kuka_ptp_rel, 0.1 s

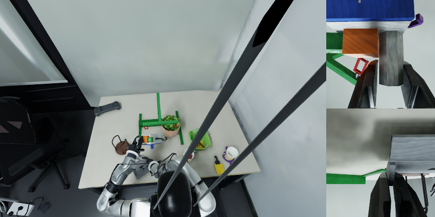R joints -116 11 134 4 -16 34 27, 292 129 38, 62 38 -68, -52 85 0, 5. L joints -19 67 6 -33 76 -19 -27, 344 159 261, 95 -31 -4, 27 86 -43, 24. Camera -59 41 1023, 62 -3 -78, -6 -100 -1

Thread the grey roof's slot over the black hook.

R: PTP_REL {A1 -1.19, A2 -0.69, A3 0.24, A4 -5.64, A5 -1.42, A6 4.69, A7 -0.03}
R: GRIP(0.0)
L: GRIP(0.0)
